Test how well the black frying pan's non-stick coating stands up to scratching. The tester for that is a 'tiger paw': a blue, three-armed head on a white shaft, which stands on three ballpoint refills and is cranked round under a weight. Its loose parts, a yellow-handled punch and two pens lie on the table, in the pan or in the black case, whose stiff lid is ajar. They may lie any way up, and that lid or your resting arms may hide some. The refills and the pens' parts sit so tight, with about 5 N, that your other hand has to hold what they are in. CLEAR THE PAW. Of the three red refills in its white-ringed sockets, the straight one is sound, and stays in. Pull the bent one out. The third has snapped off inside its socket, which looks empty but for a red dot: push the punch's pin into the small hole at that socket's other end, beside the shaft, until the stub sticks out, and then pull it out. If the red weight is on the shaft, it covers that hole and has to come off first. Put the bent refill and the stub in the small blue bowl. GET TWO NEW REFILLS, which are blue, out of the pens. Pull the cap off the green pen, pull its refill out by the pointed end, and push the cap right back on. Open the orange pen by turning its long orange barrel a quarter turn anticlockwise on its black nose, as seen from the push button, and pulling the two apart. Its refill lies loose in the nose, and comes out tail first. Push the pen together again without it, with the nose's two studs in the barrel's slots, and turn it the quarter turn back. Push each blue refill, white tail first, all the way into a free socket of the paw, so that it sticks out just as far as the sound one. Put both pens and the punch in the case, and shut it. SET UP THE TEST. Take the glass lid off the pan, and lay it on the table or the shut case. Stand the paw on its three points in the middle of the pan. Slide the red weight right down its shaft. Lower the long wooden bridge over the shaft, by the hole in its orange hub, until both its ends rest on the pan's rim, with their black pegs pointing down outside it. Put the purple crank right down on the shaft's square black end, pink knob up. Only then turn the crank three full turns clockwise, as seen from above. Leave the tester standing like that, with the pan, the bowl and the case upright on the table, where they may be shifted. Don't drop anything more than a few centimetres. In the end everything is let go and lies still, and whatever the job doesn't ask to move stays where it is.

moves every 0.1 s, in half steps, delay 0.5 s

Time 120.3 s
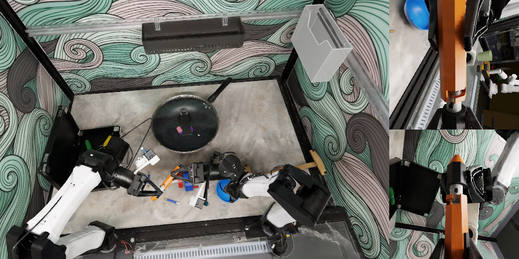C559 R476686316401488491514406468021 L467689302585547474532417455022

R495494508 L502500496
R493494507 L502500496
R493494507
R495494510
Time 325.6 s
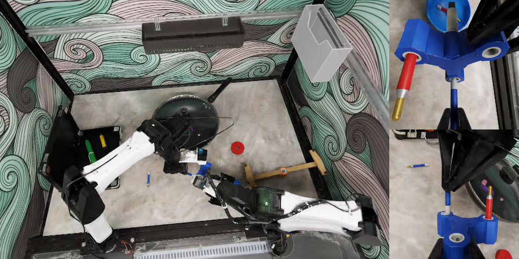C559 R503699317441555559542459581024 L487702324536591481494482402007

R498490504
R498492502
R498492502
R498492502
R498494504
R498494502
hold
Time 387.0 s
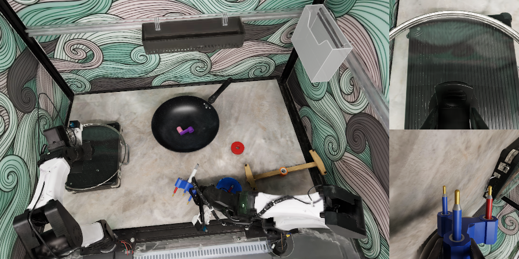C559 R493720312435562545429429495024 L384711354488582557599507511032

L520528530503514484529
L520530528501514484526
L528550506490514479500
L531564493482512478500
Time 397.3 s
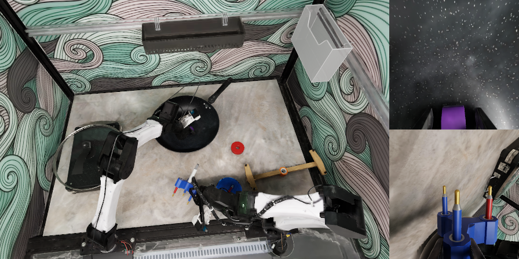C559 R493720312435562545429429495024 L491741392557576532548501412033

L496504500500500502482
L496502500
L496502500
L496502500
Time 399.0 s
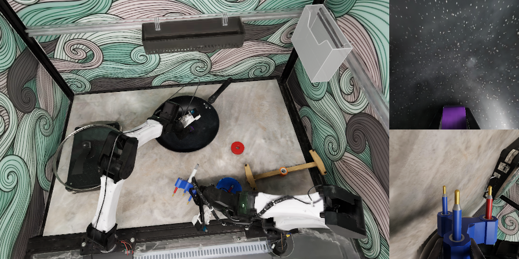C559 R493720312435562545429429495024 L490740391556577530548499412020

L467406421505510508490
L454438400501512514490
L452444402505512512490
L456450410509512511490
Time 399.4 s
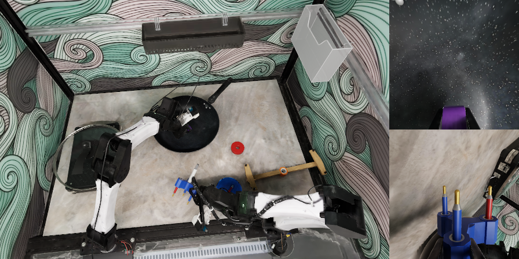C559 R493720312435562545429429495024 L488725387555578531547502412020

L455466414509512509490
L455478416507510507490
L455484414508510505490
L469482441506506503490
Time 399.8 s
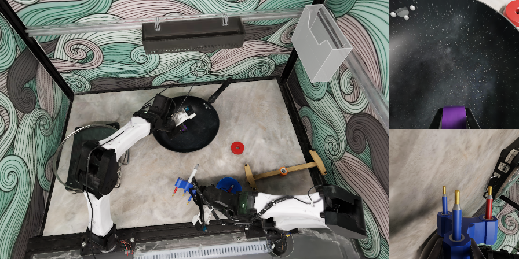C559 R493720312435562545429429495024 L482715375552580529543505410020

L469474443506504499490
L467470441
L459472420502502498490
L471470441
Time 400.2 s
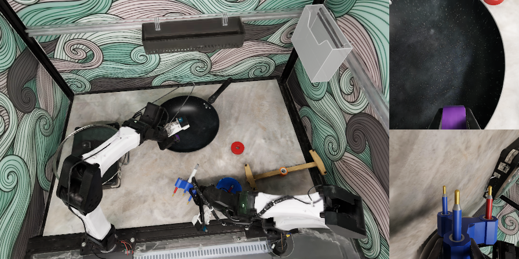C559 R493720312435562545429429495024 L474714360549583526537508408020

L471476441501500494490
L466492433497498492490
L459500414493498491490
L465506413495502488490
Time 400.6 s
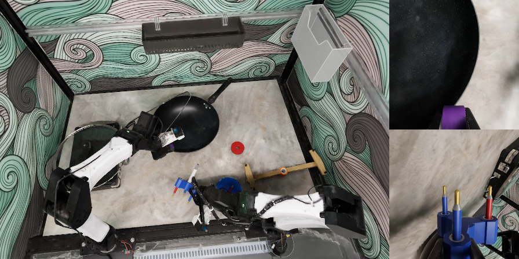C559 R493720312435562545429429495024 L470713351548584526536508407020

L473518419497504484490
L475534422496504482490
L486520451499504484490
L493520461504506482490
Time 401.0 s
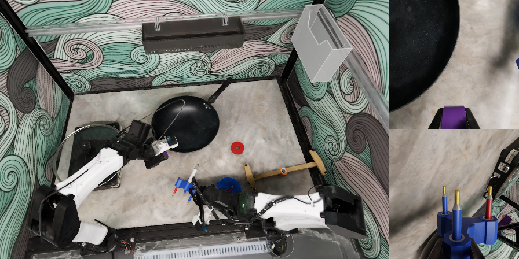C559 R493720312435562545429429495024 L464713342548584525537507407020

L497526466508508483490
L490548453508508483490
L497532466507508485490
L502528478510506483490
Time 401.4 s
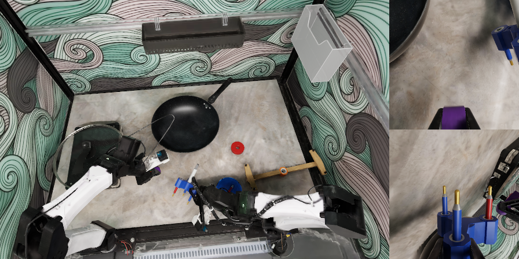C559 R493720312435562545429429495024 L457720329550584521537501407020

L507524489512506483490
L503532484510506483490
L503526484509506485490
L508518495511506487490
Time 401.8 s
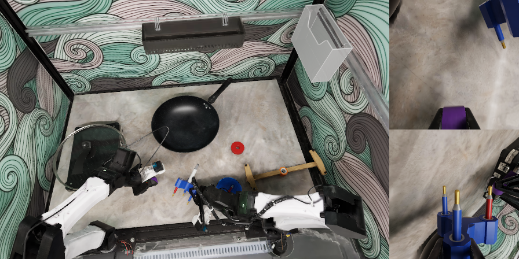C559 R493720312435562545429429495024 L454729321554582519536498407020

L512516501509506489490
L512514503507504489490
L510512501505504488490
L508510499507504491490
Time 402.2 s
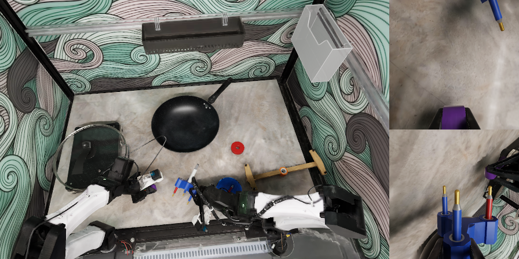C559 R493720312435562545429429495024 L453735318556581519535498406020

L510504499505504490490
L510506499505504490490
L510508499503502490490
L508506495503502492490
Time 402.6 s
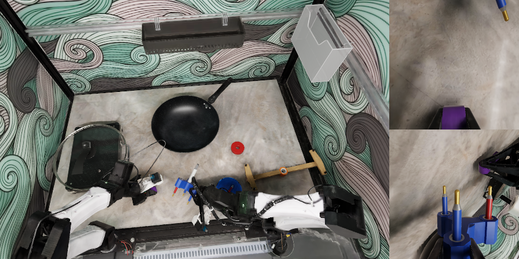C559 R493720312435562545429429495024 L453739318557579520534499406020

L508500495503502492490
L507500493501502494490
L505500492501502494524
L505500492501502494524
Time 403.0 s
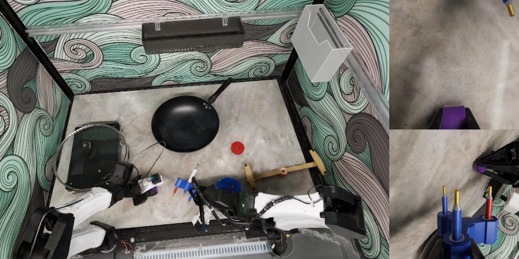C559 R493720312435562545429429495024 L453742319558579521533500406020

L505500490499502494520
L505498492
L504496496
L502496498
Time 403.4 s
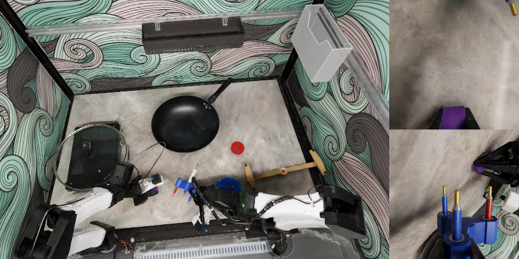C559 R493720312435562545429429495024 L454742319559578522533501406032

hold
hold
hold
hold
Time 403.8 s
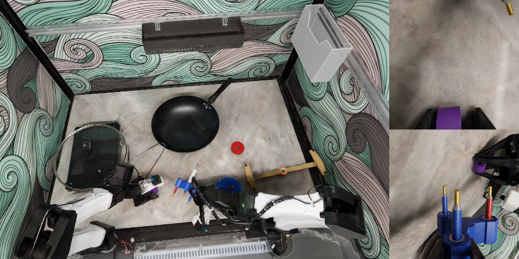C559 R493720312435562545429429495024 L454742318560577521532500405042

hold
hold
hold
hold
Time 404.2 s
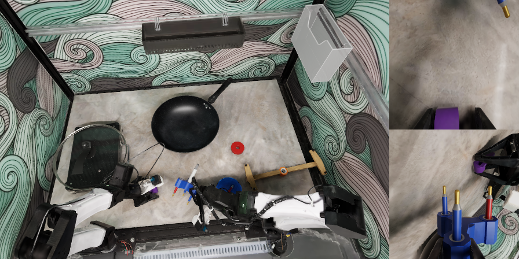C559 R493720312435562545429429495024 L454742318561576520532499405042

hold
L494492497
L490484497
L485456493
L481436490496500502500
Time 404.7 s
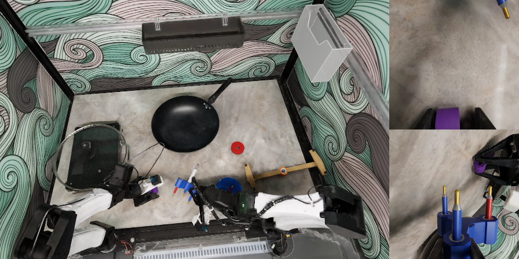C559 R493720312435562545429429495024 L454742318561576521532500405042

L494414496492498505500
L508410495485496507500
L513426489479496508500
L515436487475490512500
L519436492473486516500
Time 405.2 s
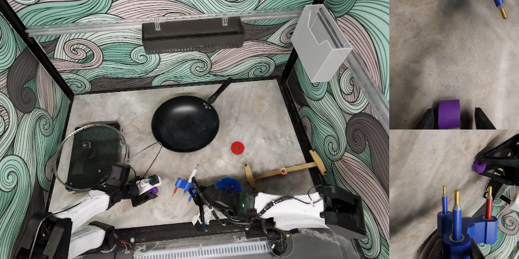C559 R493720312435562545429429495024 L452737318561576523534502406042

L524432498472482518500
L532436507470478522500
L535446509464474525500
L529462509468474523500
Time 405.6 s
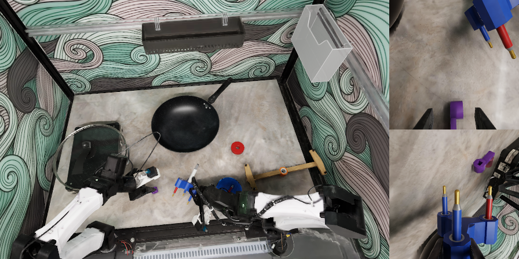C559 R493720312435562545429429495024 L455722320561576521533500406042

L533468511466470525500
L541472512463468529500
L533480511470474524500
L535476513472474526500
